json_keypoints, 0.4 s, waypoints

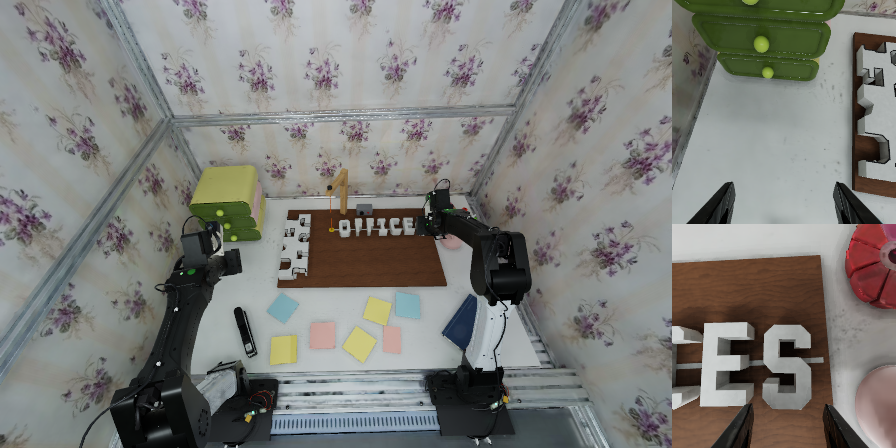R 514 -299 64, 54 -3 -84, -6 -100 0, 47. L 323 361 186, 70 10 -71, 14 -99 0, 68. Camera -124 35 866, 64 0 -77, -2 -100 -2
{"right": {"points": [448.8, -295.1, 165.0, 516.3, -265.8, 64.5, 512.1, -332.6, 64.5]}, "left": {"points": [239.6, 348.6, 271.3, 329.5, 317.1, 186.2, 317.3, 404.0, 186.4]}}

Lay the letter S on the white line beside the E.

{"right": {"points": [381.9, -283.4, 207.2, 457.7, -254.1, 113.0, 454.1, -320.2, 112.7]}, "left": {"points": [239.8, 348.6, 271.5, 329.6, 316.8, 186.2, 317.2, 404.4, 186.4]}}
